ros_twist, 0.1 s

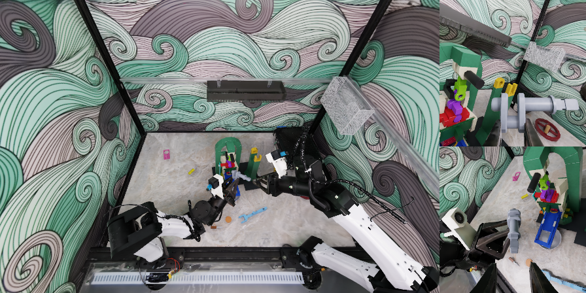R 205 -87 302, 44 74 -51, 53 -67 -52, 35. L 241 -3 241, 78 -59 20, -62 -72 31, 24. Camera -126 57 887, 64 0 -76, 0 -100 0

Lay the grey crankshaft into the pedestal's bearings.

right_twist: {linear: {x: 0.023, y: 0.035, z: -0.021}, angular: {x: -0.01, y: 0.00, z: -0.03}}
right_gripper: {position: 0.036}
left_twist: {linear: {x: 0.000, y: 0.000, z: 0.000}, angular: {x: 0.00, y: 0.00, z: 0.00}}
left_gripper: {position: 0.000}
